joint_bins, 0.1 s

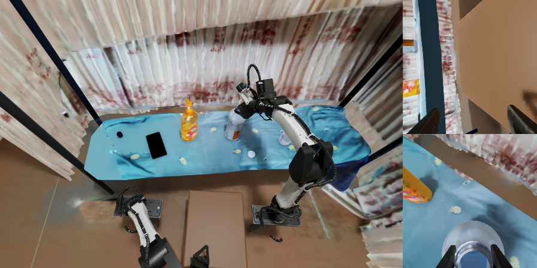R joints 16 99 91 -42 -20 -21, 426 -127 681, 49 49 -72, 70 -71 -1, 36. L joints -140 150 97 -80 -52 -59, -162 -2 418, 83 -33 -45, -48 1 -88, 71. Camera -200 33 1385, 55 1 -83, 5 -100 2

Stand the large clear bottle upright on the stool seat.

128 129 138 115 126 126 0 132 119 116 133 133 119 201
